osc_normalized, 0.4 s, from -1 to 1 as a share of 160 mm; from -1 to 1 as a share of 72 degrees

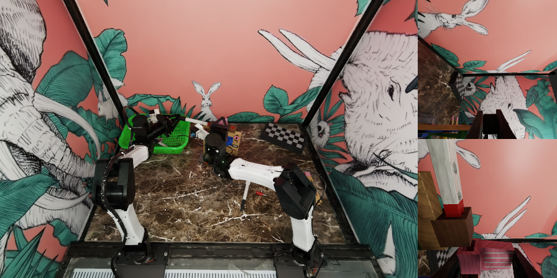R 449 -5 298, 96 -27 1, -2 -2 100, 56. L 509 197 278, 69 -72 0, -1 -1 100, 15. Camera -122 54 879, 64 0 -77, 1 -100 1

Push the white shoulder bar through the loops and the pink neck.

[0.004, -0.001, 0.003, 0.000, 0.000, 0.000, -0.14, 0.000, 0.000, 0.000, 0.000, 0.000, 0.000, 0.78]
